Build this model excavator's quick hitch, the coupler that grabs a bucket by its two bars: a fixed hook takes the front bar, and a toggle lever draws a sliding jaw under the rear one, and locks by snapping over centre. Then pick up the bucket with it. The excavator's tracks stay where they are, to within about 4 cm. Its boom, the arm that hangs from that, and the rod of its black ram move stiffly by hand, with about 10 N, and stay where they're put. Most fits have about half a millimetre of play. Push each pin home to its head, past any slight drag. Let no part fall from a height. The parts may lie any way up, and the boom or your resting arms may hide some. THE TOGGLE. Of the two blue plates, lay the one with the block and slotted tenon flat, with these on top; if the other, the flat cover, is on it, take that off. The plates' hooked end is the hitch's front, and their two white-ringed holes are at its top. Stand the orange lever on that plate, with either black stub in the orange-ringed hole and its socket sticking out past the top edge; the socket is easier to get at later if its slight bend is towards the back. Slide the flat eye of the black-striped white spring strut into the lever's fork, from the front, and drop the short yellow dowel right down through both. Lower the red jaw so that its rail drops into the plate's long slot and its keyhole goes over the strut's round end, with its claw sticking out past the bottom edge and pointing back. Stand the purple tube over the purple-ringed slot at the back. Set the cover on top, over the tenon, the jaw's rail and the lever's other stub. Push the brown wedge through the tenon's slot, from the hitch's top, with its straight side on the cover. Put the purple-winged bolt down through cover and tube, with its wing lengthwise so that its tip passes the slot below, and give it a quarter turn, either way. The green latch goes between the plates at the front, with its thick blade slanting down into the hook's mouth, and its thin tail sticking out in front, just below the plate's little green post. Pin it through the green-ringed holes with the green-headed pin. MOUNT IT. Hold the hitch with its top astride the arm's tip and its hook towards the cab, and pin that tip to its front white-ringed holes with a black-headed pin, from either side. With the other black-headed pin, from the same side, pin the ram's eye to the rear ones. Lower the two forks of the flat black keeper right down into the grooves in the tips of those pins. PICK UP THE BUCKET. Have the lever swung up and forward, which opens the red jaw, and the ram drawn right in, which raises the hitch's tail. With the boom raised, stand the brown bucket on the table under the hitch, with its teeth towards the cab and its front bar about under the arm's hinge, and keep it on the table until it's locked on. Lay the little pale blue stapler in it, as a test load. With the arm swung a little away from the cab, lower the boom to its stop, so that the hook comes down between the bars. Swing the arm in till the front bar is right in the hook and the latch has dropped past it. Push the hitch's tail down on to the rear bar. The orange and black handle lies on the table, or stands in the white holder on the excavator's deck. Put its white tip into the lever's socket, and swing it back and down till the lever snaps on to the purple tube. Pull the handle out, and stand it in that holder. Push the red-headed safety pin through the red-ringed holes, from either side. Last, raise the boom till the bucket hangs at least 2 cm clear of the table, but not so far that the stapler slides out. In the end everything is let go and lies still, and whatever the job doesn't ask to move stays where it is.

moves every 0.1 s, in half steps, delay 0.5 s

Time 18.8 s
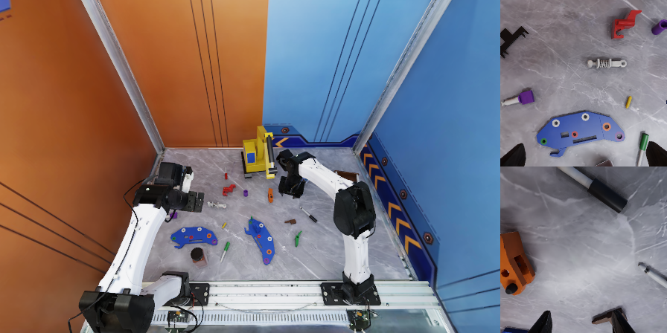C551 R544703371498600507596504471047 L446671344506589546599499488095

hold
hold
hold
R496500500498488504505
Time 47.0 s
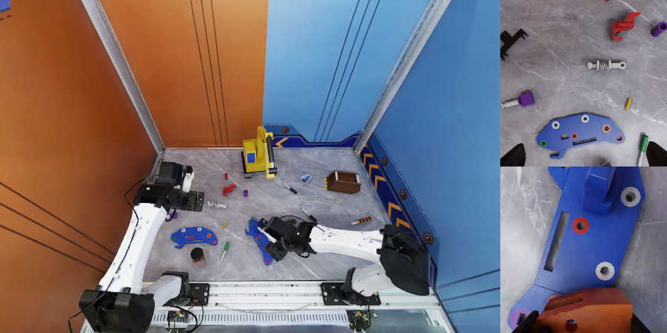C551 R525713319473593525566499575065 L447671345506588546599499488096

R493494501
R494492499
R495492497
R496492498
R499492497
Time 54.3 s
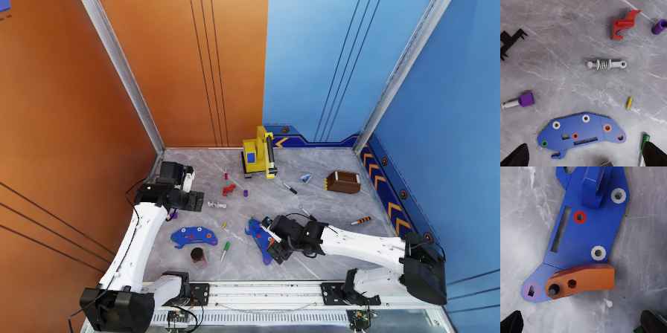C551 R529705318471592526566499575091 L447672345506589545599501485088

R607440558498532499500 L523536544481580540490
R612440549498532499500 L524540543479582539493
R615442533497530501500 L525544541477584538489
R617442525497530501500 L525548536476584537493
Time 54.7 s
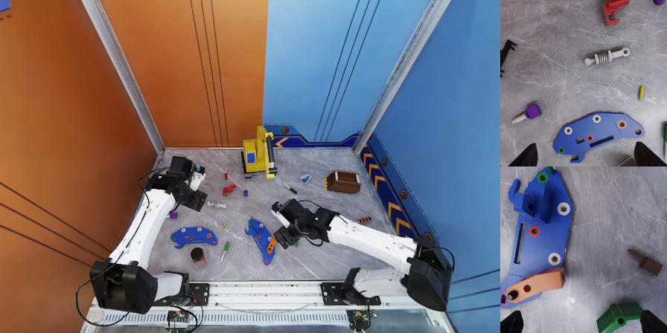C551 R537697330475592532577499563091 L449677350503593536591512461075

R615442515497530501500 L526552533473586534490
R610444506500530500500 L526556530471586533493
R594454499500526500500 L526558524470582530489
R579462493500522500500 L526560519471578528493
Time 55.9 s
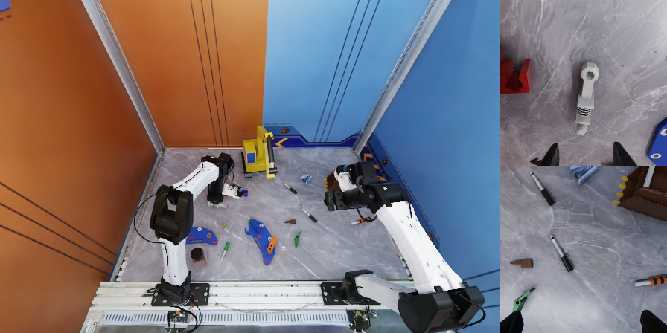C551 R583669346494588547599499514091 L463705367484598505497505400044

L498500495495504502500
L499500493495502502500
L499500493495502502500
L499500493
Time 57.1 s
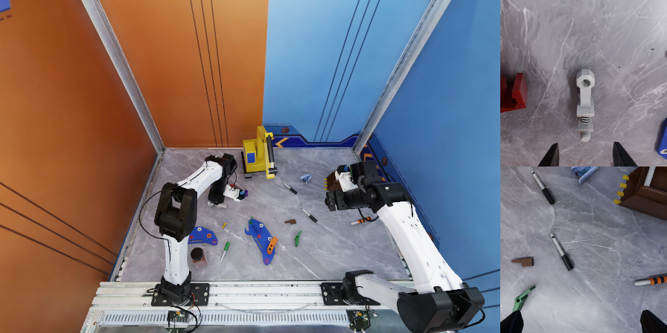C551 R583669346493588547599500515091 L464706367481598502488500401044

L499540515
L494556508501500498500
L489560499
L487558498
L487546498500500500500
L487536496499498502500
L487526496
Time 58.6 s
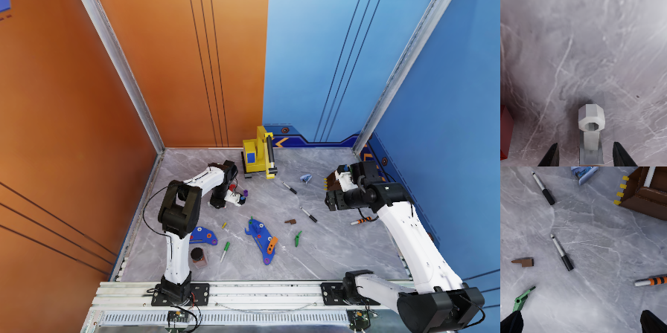C551 R583669346493588547599500515091 L464717368481598503486500401044

hold
hold
hold
hold
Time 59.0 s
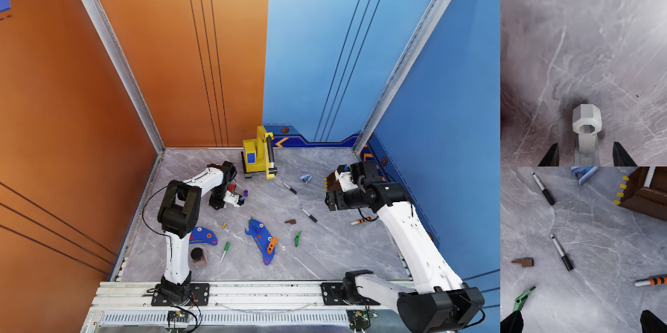C551 R583669346493588547599500515091 L462718367481598502487499401044

L501500498498500499460
L501500498500500500460
L501500498500500500479
L500500500500500500485
L500500500500500500485
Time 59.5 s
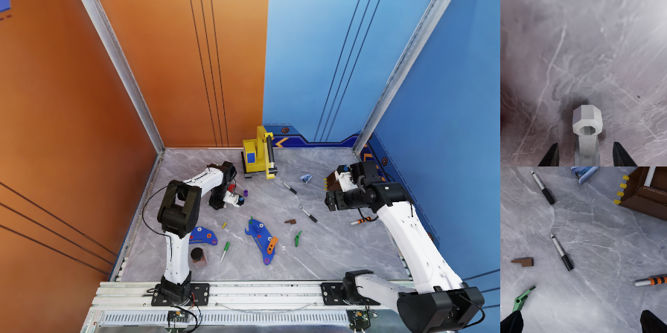C551 R583669346493588547599500515091 L462719367481598502487500401044

L501500498500500500484
L497484492497500501490
L496468485493500501490
L514448462496504500490
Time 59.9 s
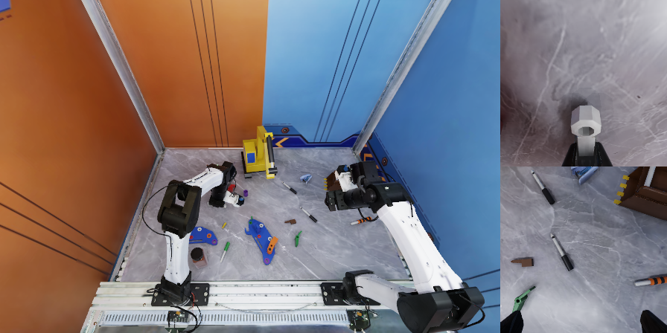C551 R583669346493588547599500515091 L462719367481598502487500401017

L535430450503508499490
L555420422508516497490
L570420392508522497490
L580434379505524498490
L583450382503524499490
L599470401504524497490
L610482413504524497490
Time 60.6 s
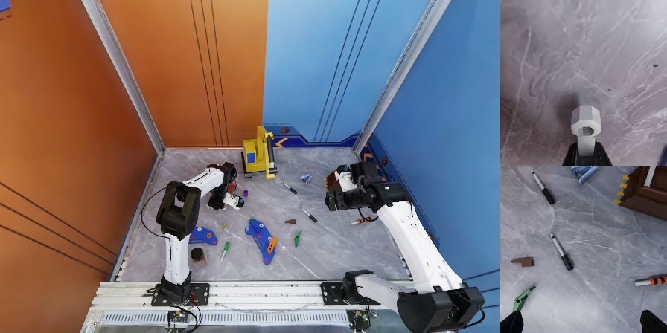C551 R583669346493588547599500515091 L464715362479598499485496401017

L621496432504524497490
L631506445504522497490
L632520466505518494490
L631530476507516490490
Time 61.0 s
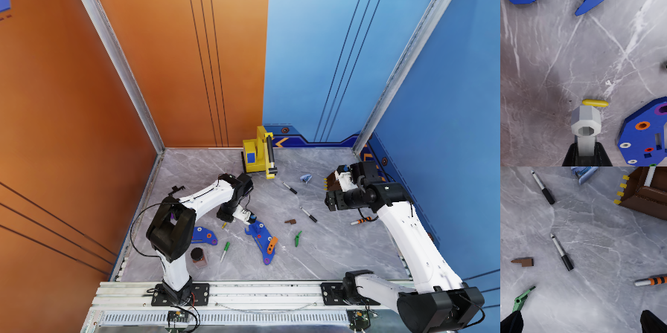C551 R583669346493588547599500515091 L478707343480598505467498406017

L582530486504508491490
L543526494503502495490
L516510499
L507502503502496496490
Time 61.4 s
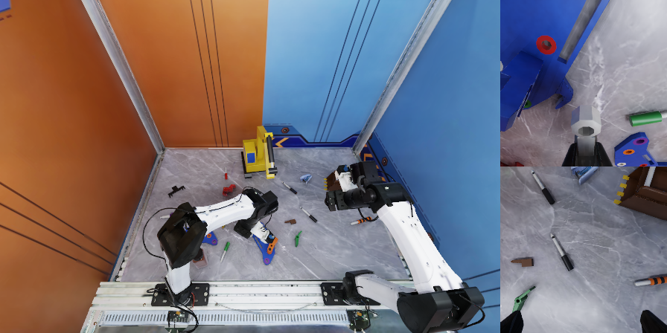C551 R583669346493588547599500515091 L497708331480598509450498414017

L505500503
L504498500
hold
hold
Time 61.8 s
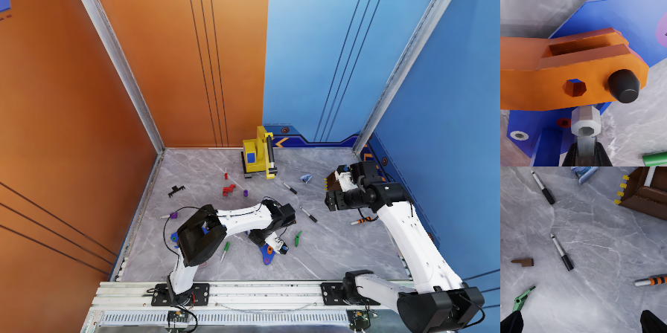C551 R583669346493588547599500515091 L509715327482598511443499418017

hold
hold
hold
hold
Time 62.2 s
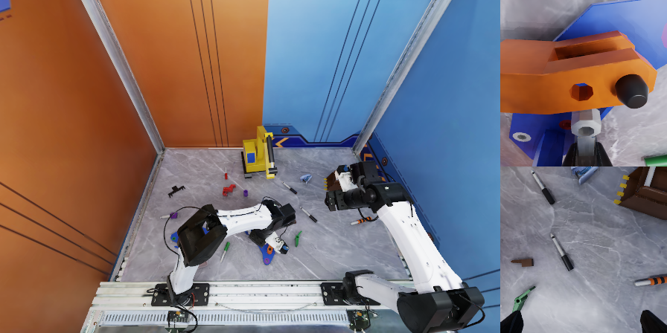C551 R583669346493588547599500515091 L509715328482598512443499418017

hold
hold
hold
L504504500
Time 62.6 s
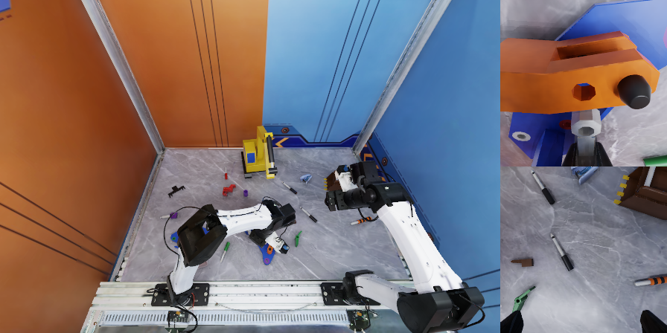C551 R583669346493588547599500515091 L509715327482598512444500417017

L506508501
L509512500
L507514499
L505512498
L503510499
L501508498
L499508497
L497508496
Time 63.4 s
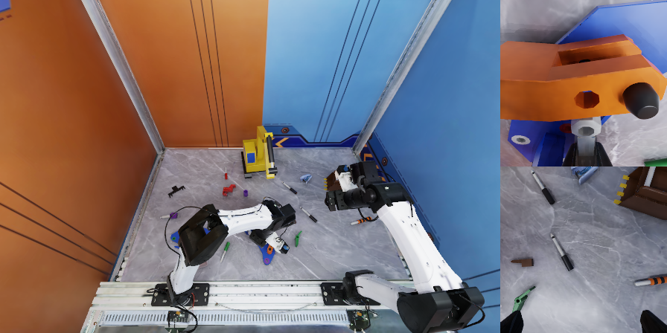C551 R583669346493588547599500515091 L510716328482598511445500417017

L495506496
L499506493
L500506491
L503504488
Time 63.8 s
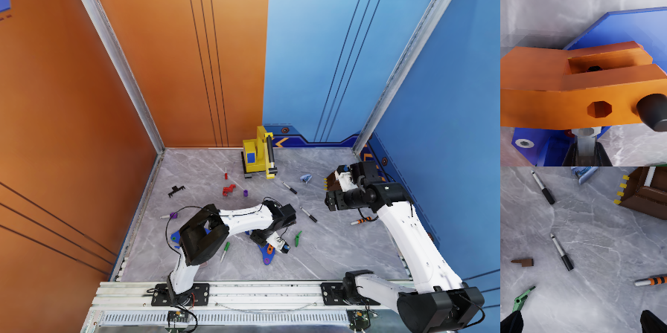C551 R583669346493588547599500515091 L511717328483598512445501416017

L506504487
L509504486
L511504486
L513504486
L516502485
L516502485
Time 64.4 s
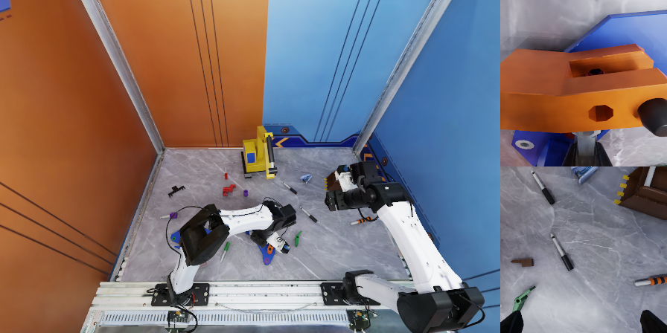C551 R583669346493588547599500515091 L511717328483598512445501416017

L519502484
L519502487
L519502487
L516502490
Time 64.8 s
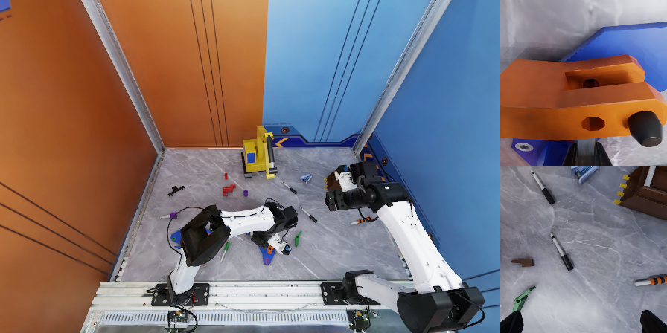C551 R583669346493588547599500515091 L512717327482598513445501416017

L511502490
L511502492
L510502494
L510502494
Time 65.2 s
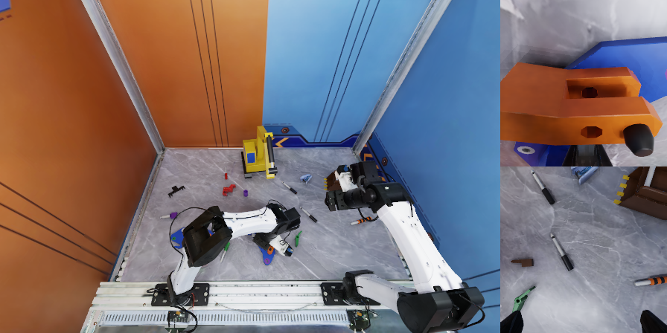C551 R583669346493588547599500515091 L514717326482598513445501416017

L510502494
L508502493
L505502494
L501502498
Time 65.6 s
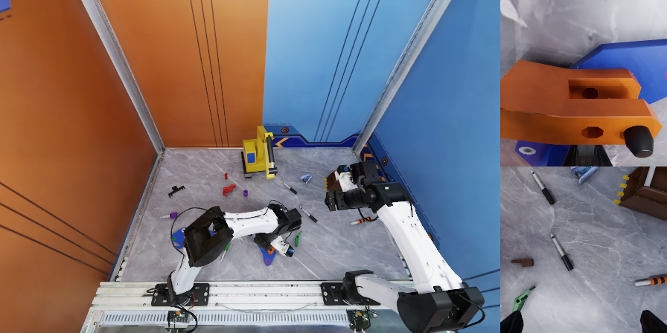C551 R583669346493588547599500515091 L514717325482598513446501416017

hold
hold
hold
L501502498
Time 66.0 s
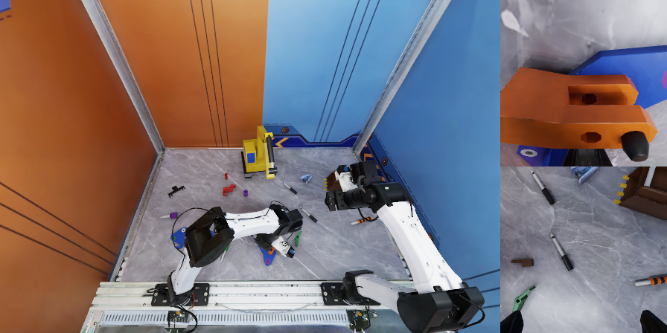C551 R583669346493588547599500515091 L515717325482598512445501417017

L504502497
L504502495
L507502495
L510502494
L510502494
L507502495
L504502497
hold
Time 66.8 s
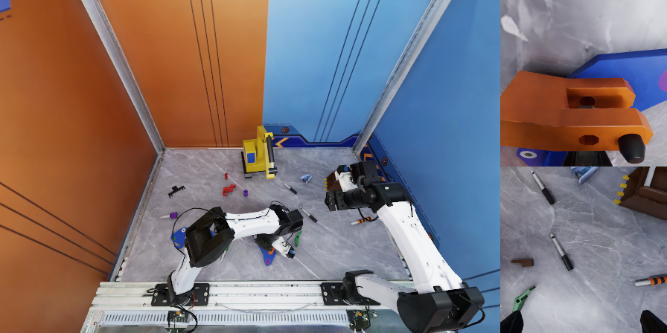C551 R583669346493588547599500515091 L515717324482598512445500417016

hold
hold
hold
hold
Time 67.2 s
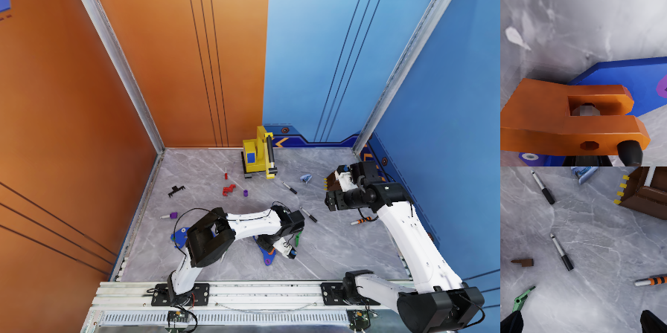C551 R583670346493588547599500515091 L516717324482598512445500417016

L502502496
L502502496
L503502495
L503502495
L502502496
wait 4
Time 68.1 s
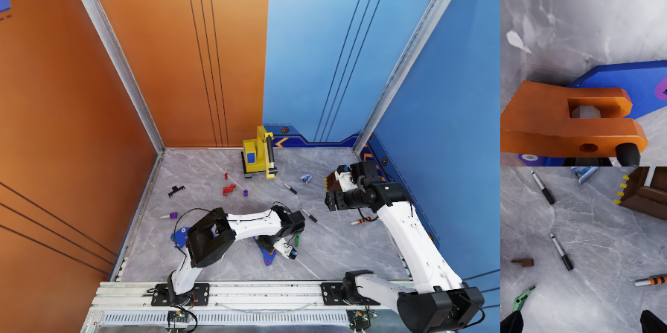C551 R583670346493588547599500515091 L517717323482598512445500416016

hold
L500502500499500502528
L500502500499500502528
L500500500500500500522
L497486507
L497480510
L497482510
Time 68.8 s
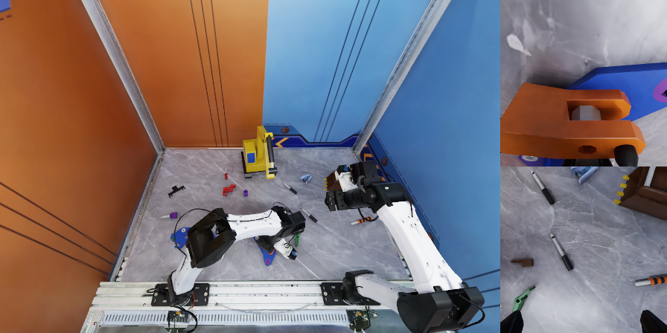C551 R583670346493588547599500515091 L517717323483598512445500416019

L492472503504500502500
L487462496502500505500
L489436495501490503500
L495414497504480497500
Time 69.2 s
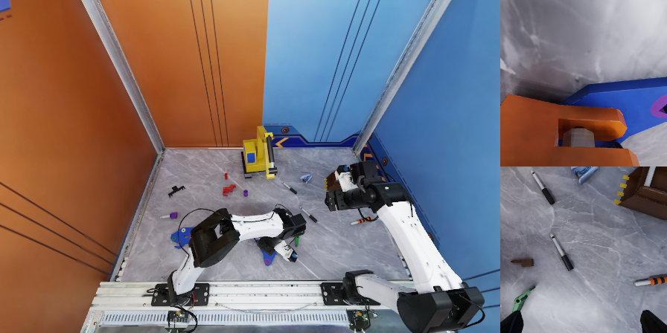C551 R583670346493588547599500515091 L517719321481598510445498417043

L461406508504454491493
L422410514505432489493
L384424511501414489491
L365440508499406493495
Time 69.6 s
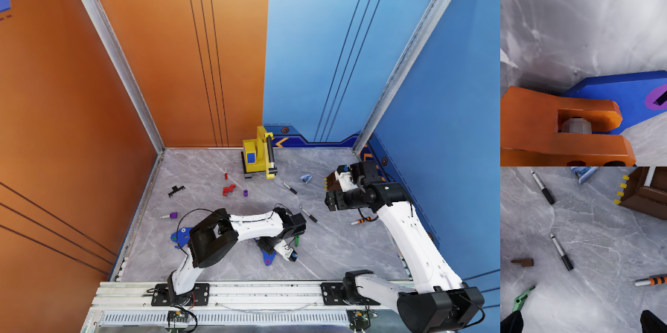C551 R583670346493588547599500515091 L517717321481598510445497417043

L373464501497404492492
L392478499498406490494
L410498512498404486494
L425514526501404485500
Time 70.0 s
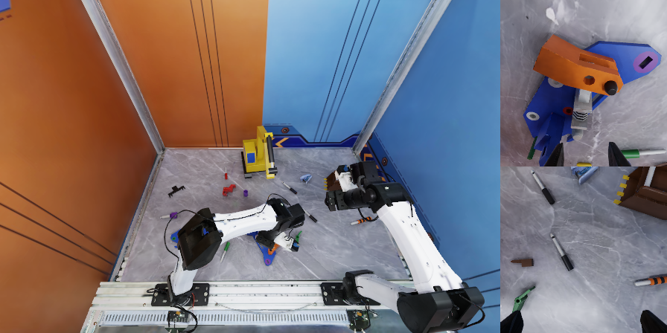C551 R583670346493588547599500515091 L513703323487599510464505407035

L439534544502404483500
L452548559502406483500
L454554564502410483500
L453556566503414484500
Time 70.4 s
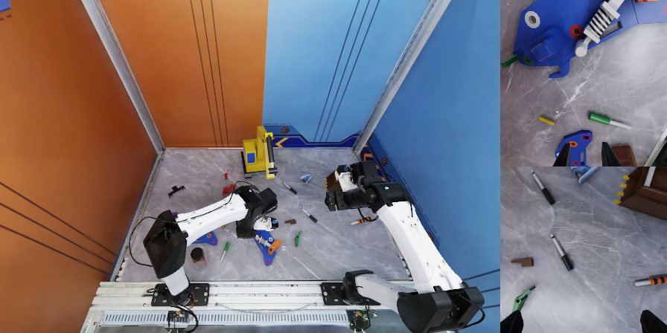C551 R583670346493588547599500515091 L494695325490599506512507401026

L455556552499426488500
L459554540497438492500
L470544526495458496500
L478536514496472498500
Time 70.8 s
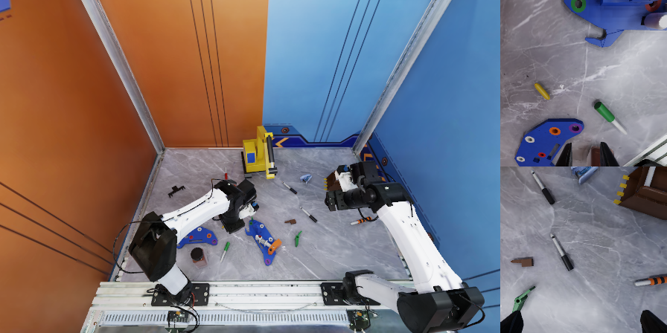C551 R583670346493588547599500515091 L482699332494600502558505419024

L488526506496484498500
L494522499496492500500
L495518497496496500500
L495518497
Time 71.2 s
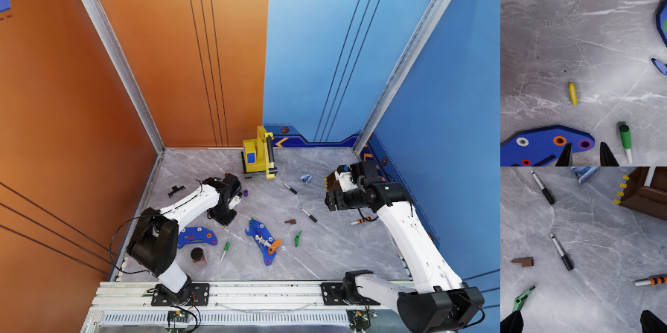C551 R583670346493588547599500515091 L474705340499600502584502446024

L493518497
L494518495495498502500
L494516495
L496510498
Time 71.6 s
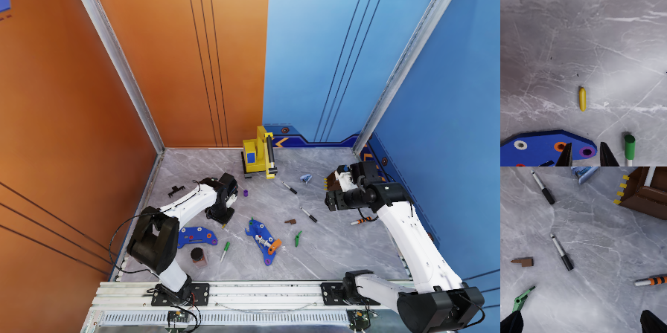C551 R583670346493588547599500515091 L473707341501600502588500453024

hold
hold
hold
hold
